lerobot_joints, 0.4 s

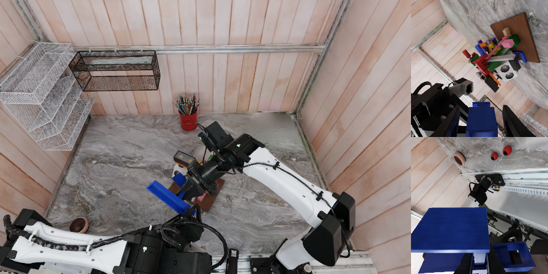R joints 42 84 85 -61 -52 79, 156 8 272, -33 78 -54, -53 -62 -58, 13. L joints -98 83 74 -58 -61 65, 112 -14 247, 83 -30 -47, -11 73 -67, 50. Camera -115 -55 858, 63 -1 -77, -3 -100 -1
{"right_j1.pos": 42.0, "right_j2.pos": 83.6, "right_j3.pos": 85.1, "right_j4.pos": -60.8, "right_j5.pos": -51.9, "right_j6.pos": 78.7, "right_grip.pos": 12, "left_j1.pos": -97.6, "left_j2.pos": 82.7, "left_j3.pos": 74.4, "left_j4.pos": -57.7, "left_j5.pos": -60.7, "left_j6.pos": 64.7, "left_grip.pos": 47}

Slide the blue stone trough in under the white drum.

{"right_j1.pos": 42.0, "right_j2.pos": 83.6, "right_j3.pos": 85.1, "right_j4.pos": -60.8, "right_j5.pos": -51.9, "right_j6.pos": 78.7, "right_grip.pos": 0, "left_j1.pos": -97.5, "left_j2.pos": 82.7, "left_j3.pos": 74.3, "left_j4.pos": -57.6, "left_j5.pos": -60.5, "left_j6.pos": 64.8, "left_grip.pos": 13}
